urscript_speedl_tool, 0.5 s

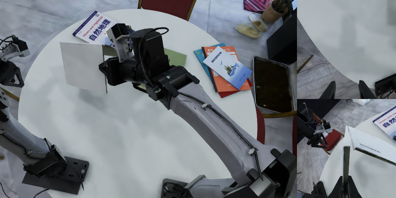R -62 468 304, -73 54 41, 67 47 58, 8. L -362 606 305, 24 97 -5, 87 -24 -43, 39. Camera 717, 13 90 41, 99 -15 0

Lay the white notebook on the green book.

speedl(in_tool([0.010, 0.097, -0.067, -0.48, 0.01, -0.54]), a=5) # right
rq_move(255) # right
speedl(in_tool([0.000, -0.001, 0.000, 0.00, 0.00, 0.00]), a=5) # left
rq_move(144) # left
